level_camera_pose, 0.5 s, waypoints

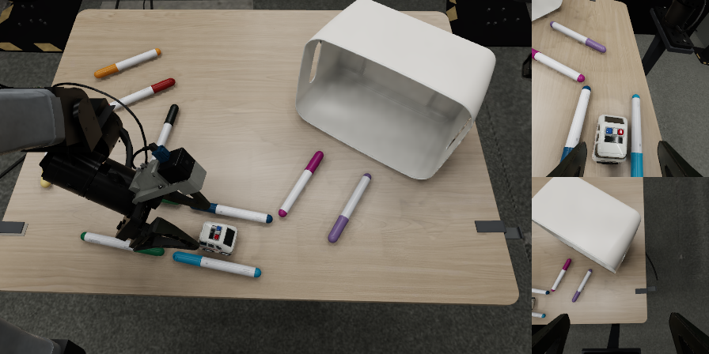R 272 253 225, 1 88 47, 100 2 -5, 92. L -106 491 171, 80 55 -24, -13 -23 -96, 63. Camera 567, -2 90 44, 100 2 0
R568563306501588547600502495092 L473623293580555476487477404063

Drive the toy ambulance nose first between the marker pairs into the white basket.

L474623293586547480477499403064
